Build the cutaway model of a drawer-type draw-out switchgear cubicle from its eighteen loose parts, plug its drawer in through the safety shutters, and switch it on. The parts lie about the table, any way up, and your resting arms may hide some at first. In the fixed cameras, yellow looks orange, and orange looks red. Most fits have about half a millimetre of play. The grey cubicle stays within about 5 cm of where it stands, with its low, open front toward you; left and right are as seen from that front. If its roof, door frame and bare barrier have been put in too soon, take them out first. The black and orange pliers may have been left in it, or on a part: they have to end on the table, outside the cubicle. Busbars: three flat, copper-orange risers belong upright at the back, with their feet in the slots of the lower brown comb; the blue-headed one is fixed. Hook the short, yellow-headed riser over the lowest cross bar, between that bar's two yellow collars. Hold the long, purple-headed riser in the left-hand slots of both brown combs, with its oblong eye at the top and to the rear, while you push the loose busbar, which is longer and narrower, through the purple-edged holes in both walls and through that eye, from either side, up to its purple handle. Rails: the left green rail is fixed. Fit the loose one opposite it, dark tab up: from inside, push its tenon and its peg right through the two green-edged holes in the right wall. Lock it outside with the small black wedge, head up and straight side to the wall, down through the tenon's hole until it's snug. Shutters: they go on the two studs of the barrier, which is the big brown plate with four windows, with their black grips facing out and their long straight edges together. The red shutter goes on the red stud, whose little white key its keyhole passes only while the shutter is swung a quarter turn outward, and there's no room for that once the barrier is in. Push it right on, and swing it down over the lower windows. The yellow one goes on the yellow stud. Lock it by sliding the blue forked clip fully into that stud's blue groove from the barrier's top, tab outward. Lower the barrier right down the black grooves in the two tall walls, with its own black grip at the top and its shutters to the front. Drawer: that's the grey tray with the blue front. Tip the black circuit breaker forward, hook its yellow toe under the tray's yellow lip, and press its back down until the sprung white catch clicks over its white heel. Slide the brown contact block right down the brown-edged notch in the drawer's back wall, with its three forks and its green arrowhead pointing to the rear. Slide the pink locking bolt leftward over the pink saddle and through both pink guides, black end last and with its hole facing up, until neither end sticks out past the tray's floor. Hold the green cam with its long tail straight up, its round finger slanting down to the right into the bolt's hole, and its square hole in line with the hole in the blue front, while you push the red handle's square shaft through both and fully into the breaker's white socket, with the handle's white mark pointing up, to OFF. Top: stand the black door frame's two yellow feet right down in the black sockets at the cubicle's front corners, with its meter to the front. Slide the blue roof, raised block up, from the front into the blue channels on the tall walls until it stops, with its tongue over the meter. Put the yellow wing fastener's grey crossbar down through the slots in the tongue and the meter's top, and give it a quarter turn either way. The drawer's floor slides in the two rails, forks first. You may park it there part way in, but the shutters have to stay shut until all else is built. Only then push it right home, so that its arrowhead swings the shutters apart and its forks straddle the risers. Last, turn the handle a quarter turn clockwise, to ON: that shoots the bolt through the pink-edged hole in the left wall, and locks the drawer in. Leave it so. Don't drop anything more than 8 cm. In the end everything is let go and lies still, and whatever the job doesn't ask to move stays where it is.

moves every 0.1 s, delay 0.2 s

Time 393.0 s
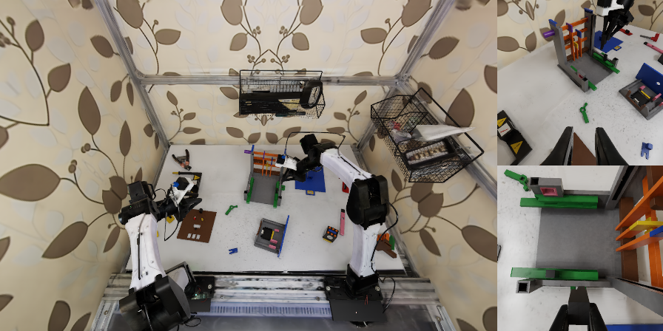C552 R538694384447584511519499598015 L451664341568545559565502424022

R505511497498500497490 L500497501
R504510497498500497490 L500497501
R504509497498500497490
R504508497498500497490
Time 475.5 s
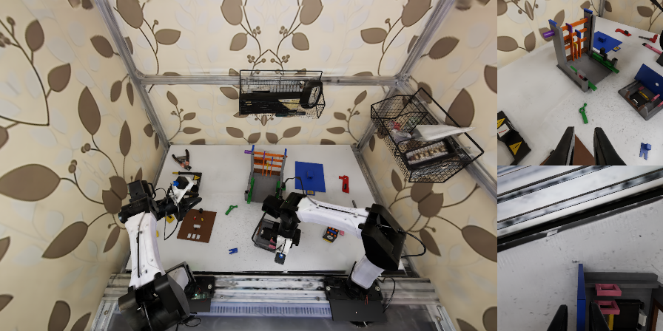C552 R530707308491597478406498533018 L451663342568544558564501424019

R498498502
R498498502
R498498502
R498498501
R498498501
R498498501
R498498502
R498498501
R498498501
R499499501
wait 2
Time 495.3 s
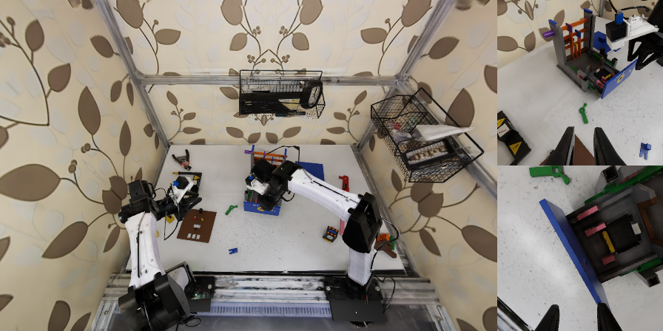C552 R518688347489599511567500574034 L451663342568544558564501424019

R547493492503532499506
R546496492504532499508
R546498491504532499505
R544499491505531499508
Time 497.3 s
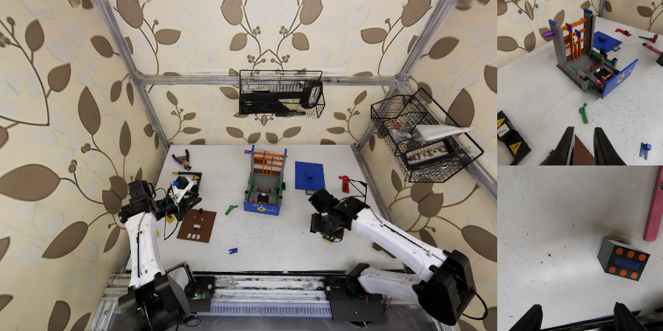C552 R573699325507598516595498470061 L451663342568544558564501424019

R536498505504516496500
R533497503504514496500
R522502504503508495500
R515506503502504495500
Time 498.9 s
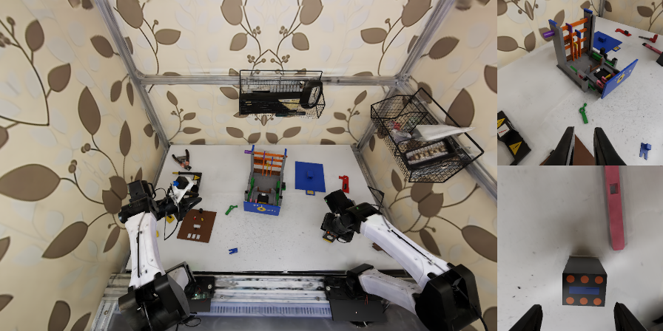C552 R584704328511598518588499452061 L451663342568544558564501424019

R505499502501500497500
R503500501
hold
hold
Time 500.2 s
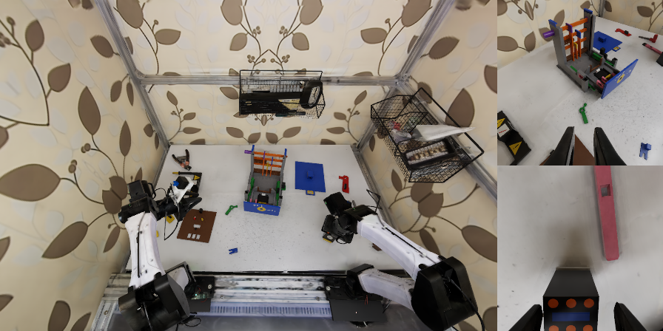C552 R587711329516597517588494452061 L451663342568544558564501424019

R498508507
R498507506
R498507505
R498506504
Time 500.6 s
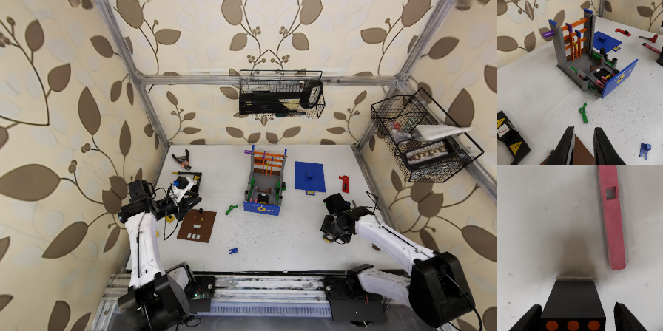C552 R588714330515597518587495452061 L451663342568544558564501424019

R498505503
R498503503
R498501502
R498500501500500501460
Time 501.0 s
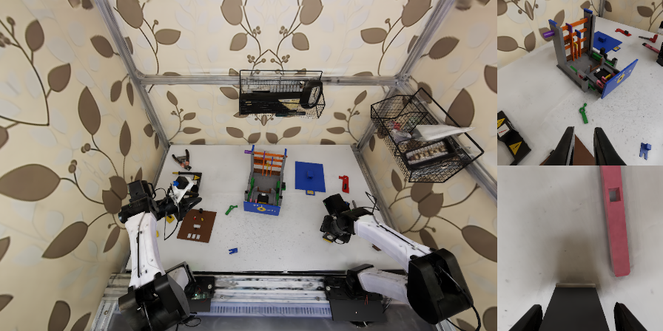C552 R588716331515597519587496452062 L451663342568544558564501424019

R498500500500500501460
R498500500499500501460
R498500500499500501460
R498500500500500501460
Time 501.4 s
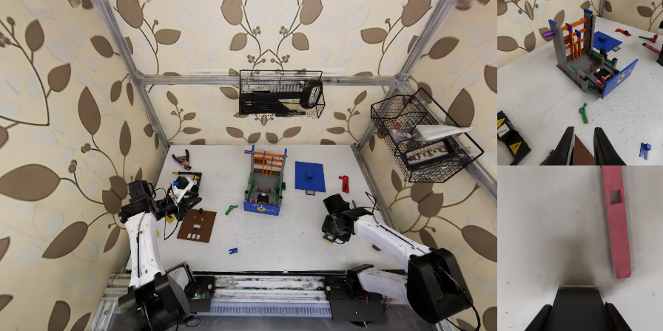C552 R588716331515597519587496452044 L451663342568544558564501424019

R498500500
R498500500
R498500500
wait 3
R499495500
R499489500
R498476501
R498463503
R491449516503498499490
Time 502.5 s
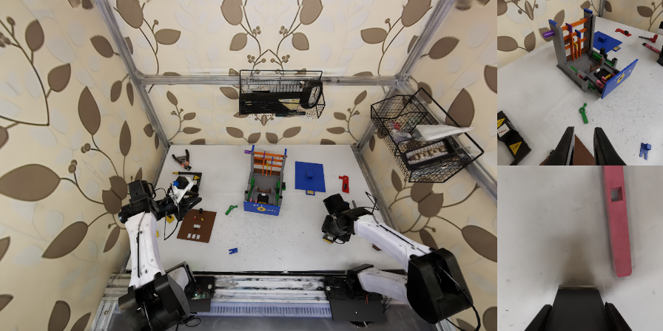C552 R587715330514597517588496452044 L451663342568544558564501424019

R484443525505496497490
R479453528504495496490
R479466527503496494490
R482476524503497493490
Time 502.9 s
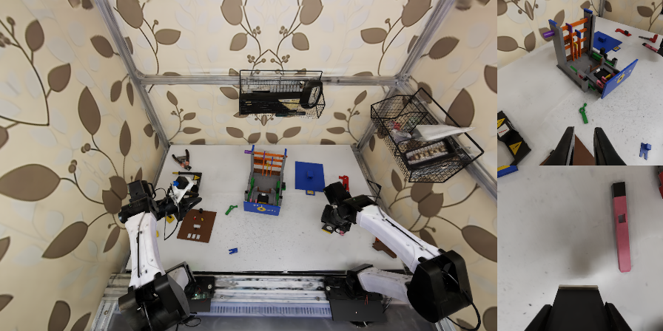C552 R581698340512597524590500456044 L451663342568544558564501424019

R491483515503499493490
R488482518505499494490
R484481522506498494490
R475479529507497494490
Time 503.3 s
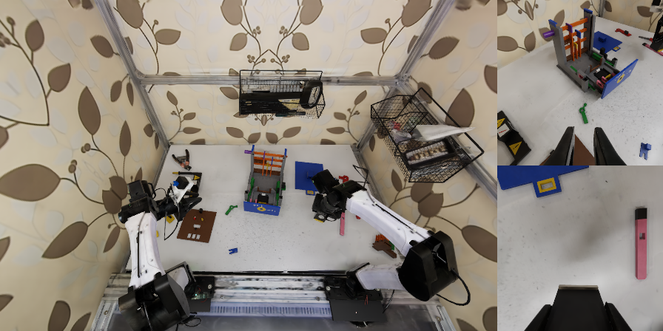C552 R575694345514596524592497460044 L451663342568544558564501424019

R483482523507498496490
R482483521507499496490
R480483521508499495490
R470481527509497495490
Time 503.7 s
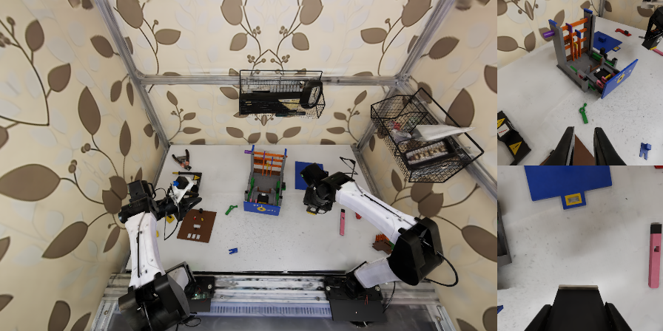C552 R567691352514595528593496464044 L451663342568544558564501424019

R479485521508499496490
R479485519508499496490
R476485520508499496490
R466484524509497496490
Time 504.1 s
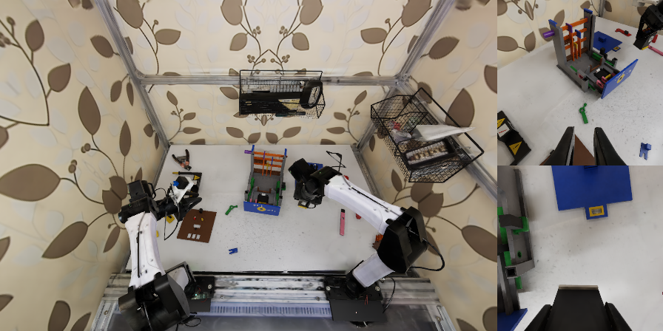C552 R557689358515594532595496468044 L451663342568544558564501424019

R476486518508499497490
R477488515508499497490
R474488515509499497490
R464487519510498497490
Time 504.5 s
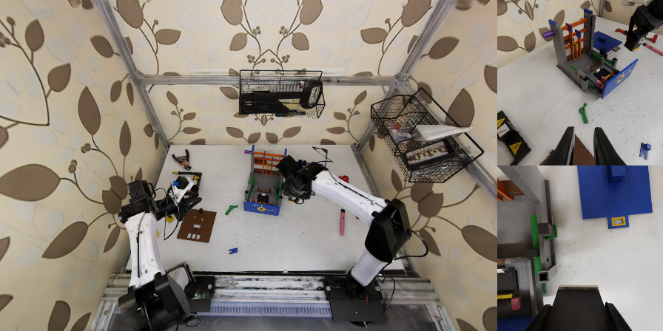C552 R547687363514592536596496473044 L451663342568544558564501424019

R473489515508499497490
R474491513508499497490
R473492512509499497490
R463492513510498497490
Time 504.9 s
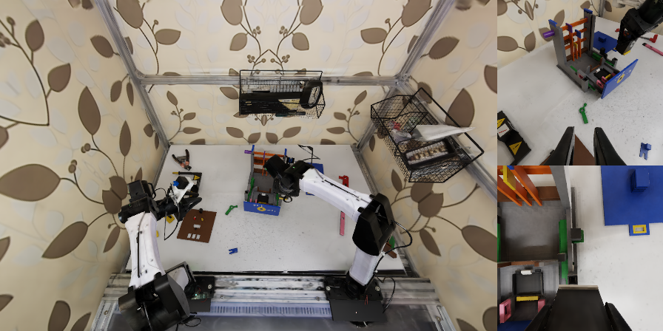C552 R536687367513591540597496477044 L451663342568544558564501424020

R472493510509499498490
R473498509509500498490
R476501509509500499490
R471503511510500499490
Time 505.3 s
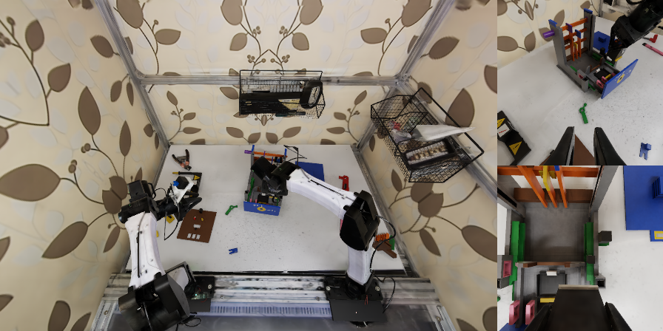C552 R526689368512589544598496481044 L451663342568544558564501424020

R472502510509499500490
R481503510509501500490
R489502510509502501490
R494502510508502500490
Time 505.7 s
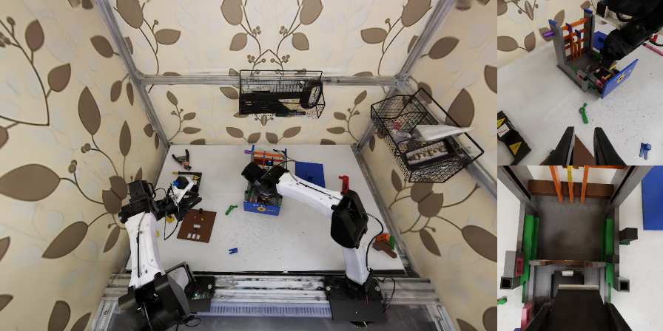C552 R518694368512588546599495484044 L451663342568544558564501424020

R496504507507502499490
R498507505506502498490
R499508504505502498490
R500508504505502498490
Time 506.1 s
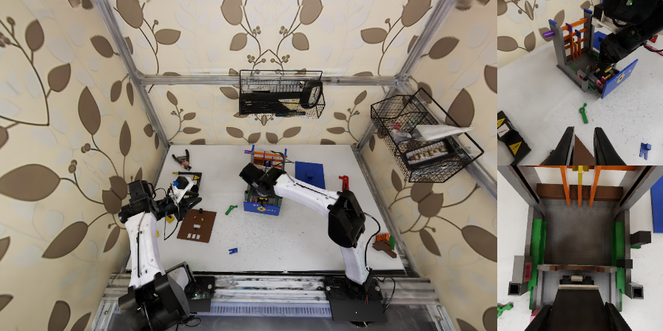C552 R516695370510587549599497483044 L451663342568544558564501424020

R500507504505502499490
R500506504505502499490
R500502504505501498490
R500499505505501499490
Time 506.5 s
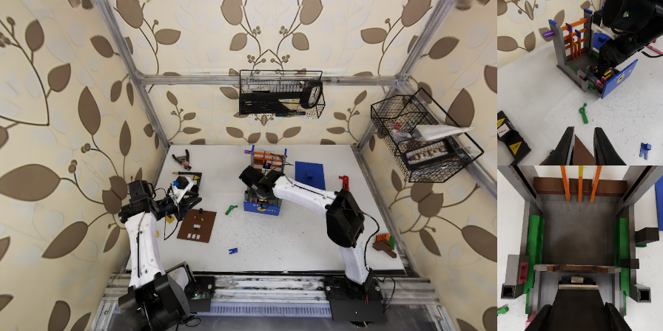C552 R516699370511587549599497483044 L451663342568544558564501424020

R500498504505501498490
R501498504505501498490
R501498503505501498490
R501498503504501498490
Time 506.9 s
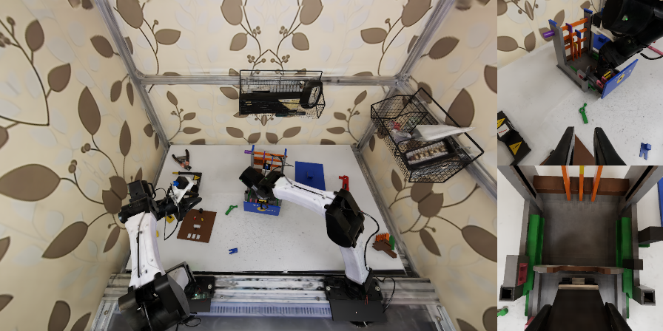C552 R516699370510586549599498483044 L451663342568544558564501424020

R501497502504501498490
R500496502503501499490
R500497502
hold
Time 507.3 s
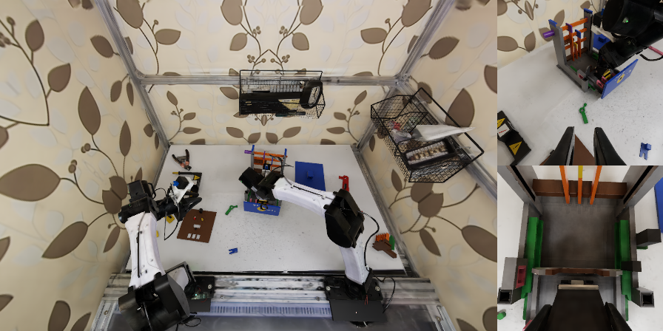C552 R516699370512585551598497483044 L451663342568544558564501424020

hold
hold
hold
R499502500
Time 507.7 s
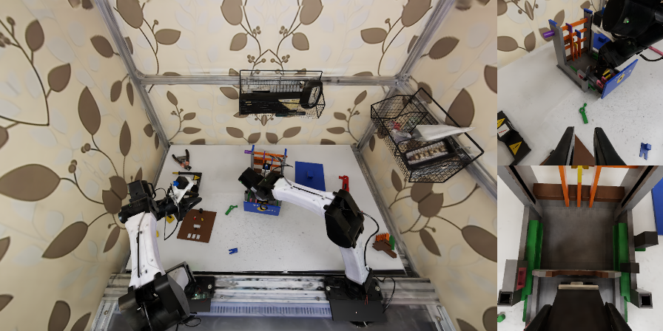C552 R516698371512584553598496482044 L451663342568544558564501424020

R498503499
R498505499
R499507499
R499507499
R500508498
R500508498
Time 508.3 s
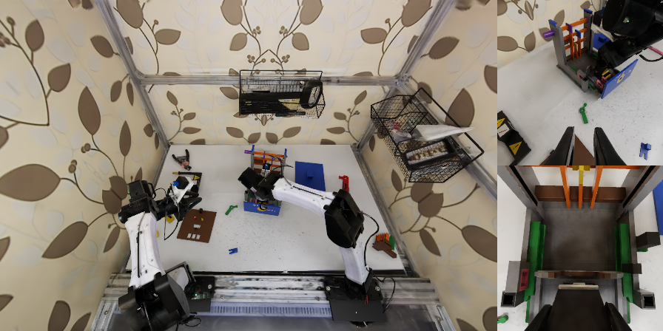C552 R516699371512584553598498482044 L451663342568544558564501424020

R501507498
R501507498
R501507498
R501507498
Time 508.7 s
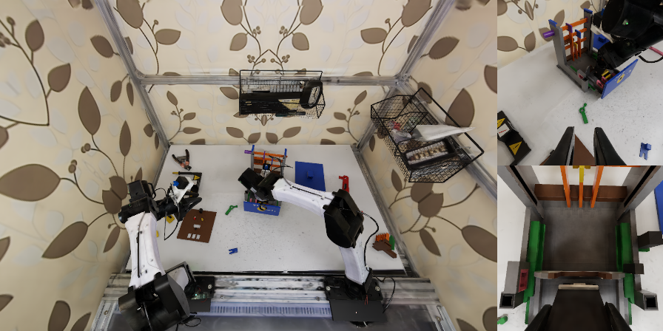C552 R515699371512584553598498482044 L451663342568544558564501424020

R501507498
R501507498
R501507498
R501507498
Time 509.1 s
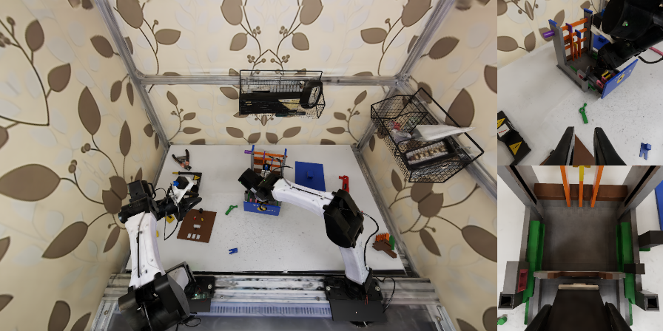C552 R515700371512584553598498482044 L451663342568544558564501424020

R501506498
R500504498
R499502499
R499502499
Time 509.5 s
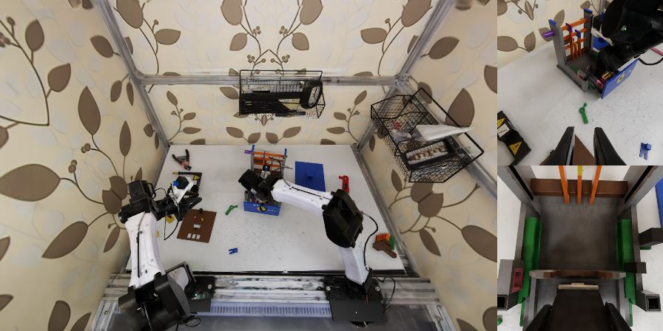C552 R516701371512584552598497482044 L451663342568544558564501424020

hold
R500504500
R500506500
R500508498498499499490
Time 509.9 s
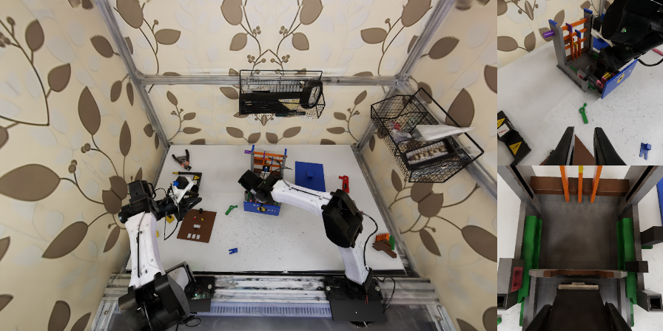C552 R516702371512584553598497482044 L451663342568544558564501424020

R501508497
R501508496497499499490
R502510495496499498490
R500500500500500500490
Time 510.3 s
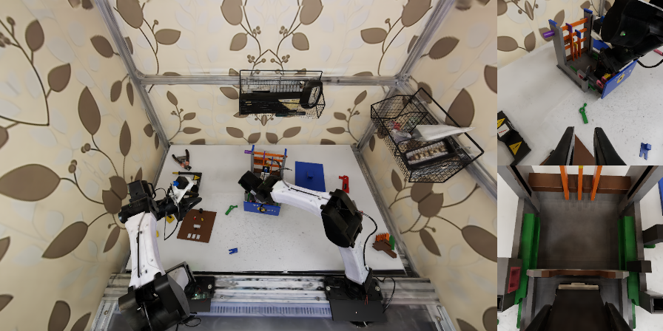C552 R516703370512584553598497482044 L451663342568544558564501424020

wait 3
R500503496498499500490
R499505493497499500490
R499507490496498500490
R499507489496498500490
R499507487496498500490
R499508487494498500490
R499508486492498501490
R500510487488498501490
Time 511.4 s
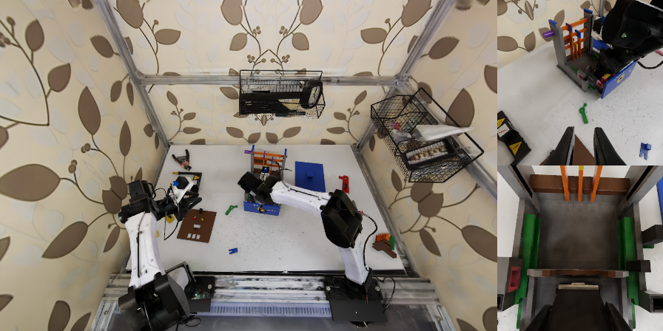C552 R516703370513583554598496482044 L451663342568544558564501424020

R501512488485498501490
R501512489483498501490
R502512493482499501490
R501512492482498502490
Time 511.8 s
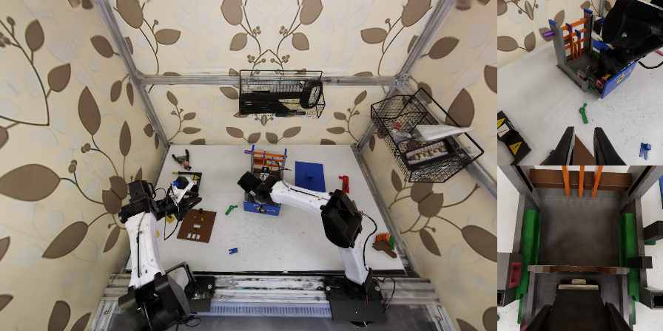C552 R515703370512586550598496483044 L451663342568544558564501424020

R501512493482498502490
R502513493482498502490
R502514493481498501490
R502516492481498501490
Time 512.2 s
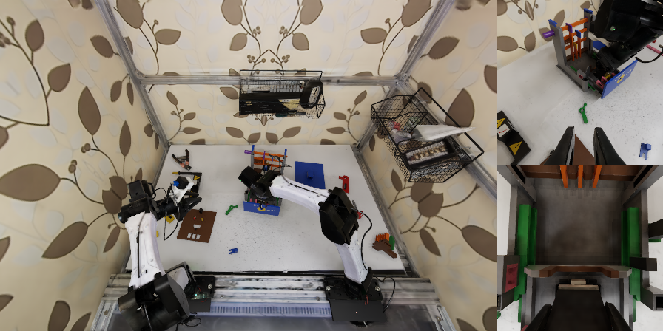C552 R515704370511591541598496482044 L451663342568544558564501424020

R503518491480498501490
R503520490481498501490
R504521489482498501490
R504521487484497500490
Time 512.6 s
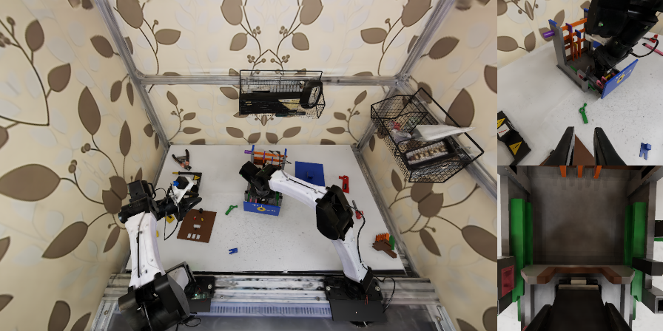C552 R516705371510595530598495482044 L451663342568544558564501424020

R504522486486497499490
R505522486488497498490
R505521487489498497490
R505521487489498497490
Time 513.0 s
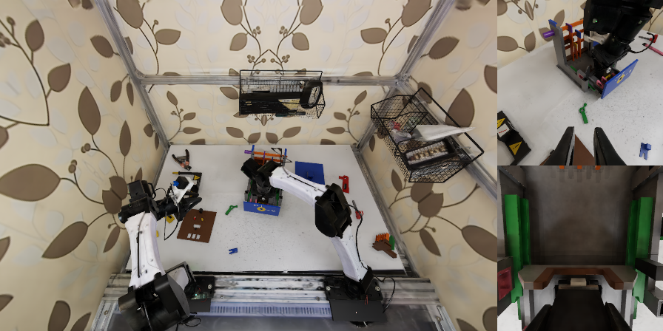C552 R516706372508596526598497482044 L451663342568544558564501424020

R505521487489498497490
R505521487489498497490
R505521487489498497490
R506521487489498497490
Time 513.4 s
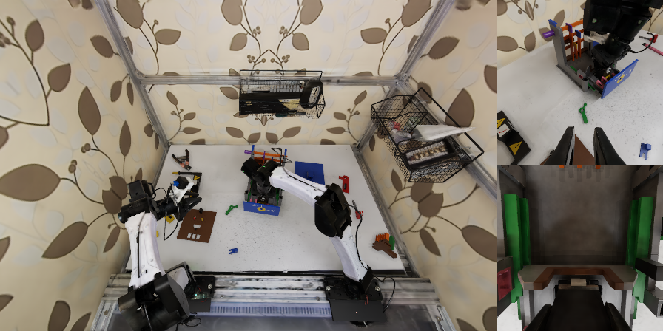C552 R516706372508596526598496482044 L451663342568544558564501424020

R506521487489498497490
R500505495497499499514
R494489504506501501511
R494489504505501501510
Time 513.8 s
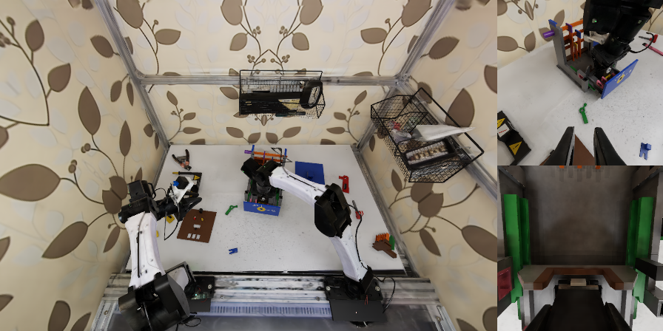C552 R516706372508596526598496482044 L451663342568544558564501424020

R495490504505501501500
R499489501
R502488499501501501500
R501483497
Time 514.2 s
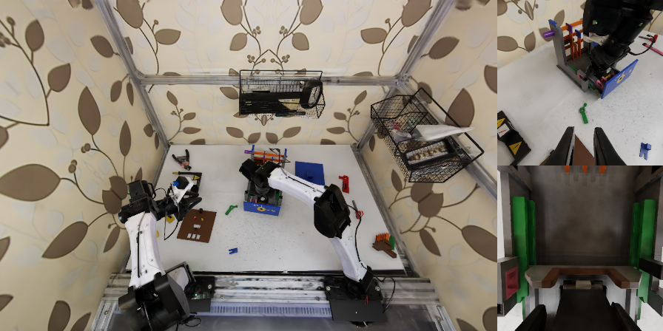C552 R515705372509595529598496482055 L451663342568544558564501424020

R501478495
R502476492498500501500
R502475490496499501500
R502478491496499501500
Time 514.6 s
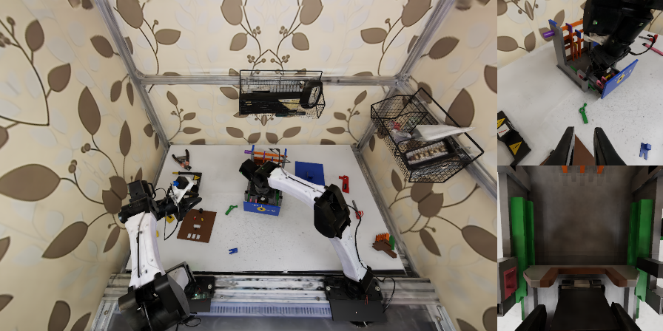C552 R515704371510595529598495482055 L451663342568544558564501424020

R502483492497499501500
R502488492497499502500
R501490493497499502500
R500490494497499502500
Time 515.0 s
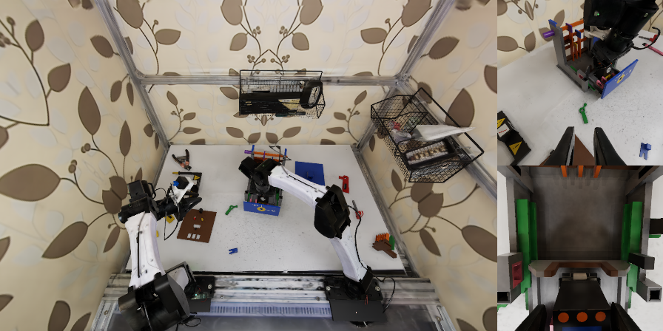C552 R515701371511595528598494482055 L451663342568544558564501424020

R500489494497499502500
R500489496
R499490498
R500492499
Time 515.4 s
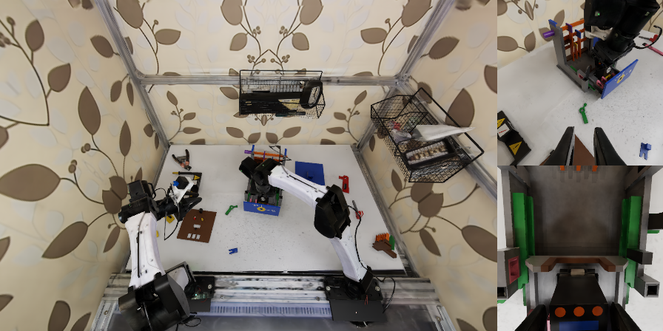C552 R515701370510596525598494482055 L451663342568544558564501424020

R500492500
R500492502
R500494502
R500497502
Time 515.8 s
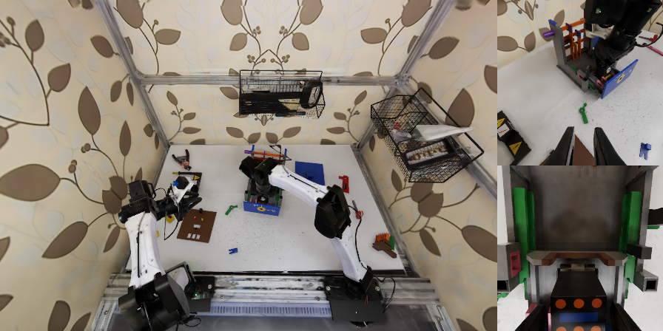C552 R515700369509597524598495482055 L451663342568544558564501424020

hold
R501502501
R501502502
R501502501
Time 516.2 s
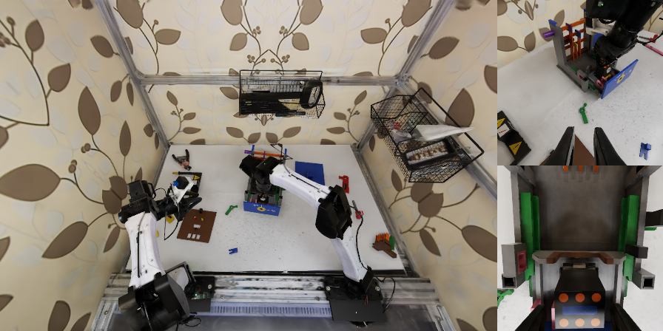C552 R515698369508596525598496483055 L451663342568544558564501424020

R500502501
R500502501
R500502501
R500502501
R500502500
R500502501
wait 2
R502496499501501500500
R504491498
R511475494502502500500
R518459490503503500500
R526443483504503500500
R532434480504504500500
R536434476504504499500
R538439474503505499500
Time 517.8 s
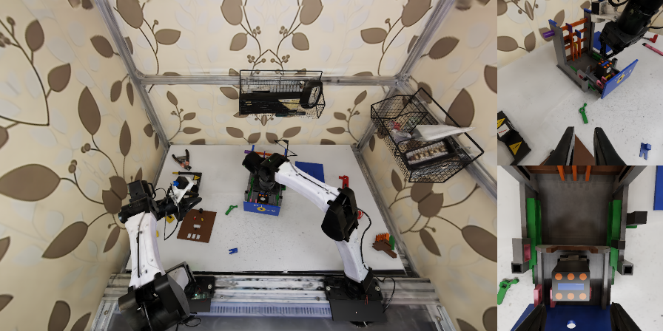C552 R519685366506596529598499482055 L451663342568544558564501424020

R543446472502506497500
R547450471502506497500
R551464478501508494505
R554476484501509492505
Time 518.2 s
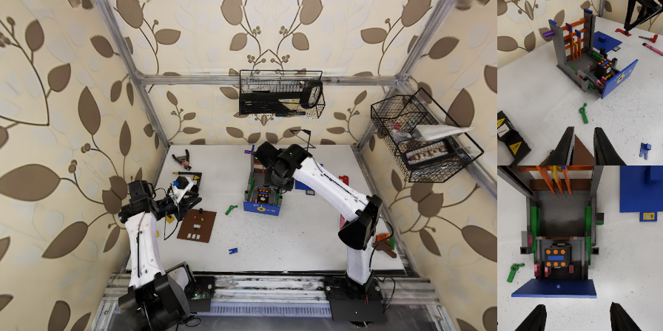C552 R529666358506594533598501480055 L451663342568544558564501424020

R553488489500510490500
R552501492499511487500
R552508495499511486500
R553510496499511485500
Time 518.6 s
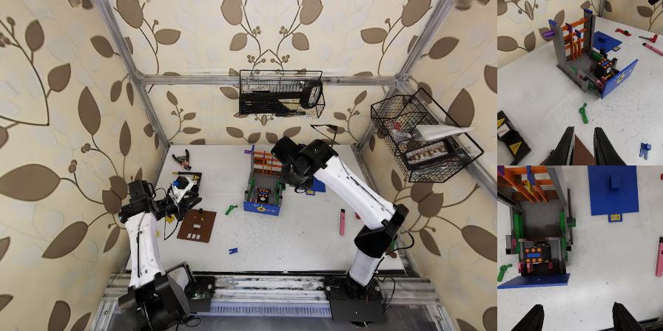C552 R544658354513593534596496473059 L451663342568544558564501424020

R554508496500511486500
R553506495500511486500
R552505493500510486500
R551506491500510485505
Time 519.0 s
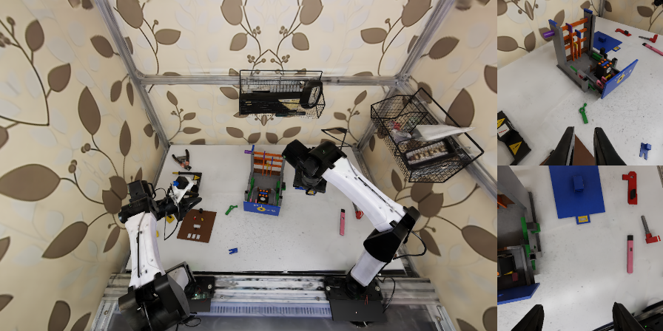C552 R559661353528591530592484464059 L451663342568544558564501424020

R551506489499509485505
R551506488499509485500
R551505486499509485500
R550505484498508484500
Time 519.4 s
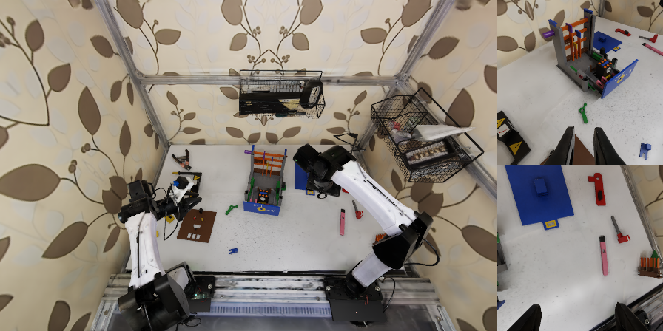C552 R573663351541587526586473456063 L451663342568544558564501424020

R549505483498508484500
R548506481498507484500
R548506479497507484500
R546505478497507484500
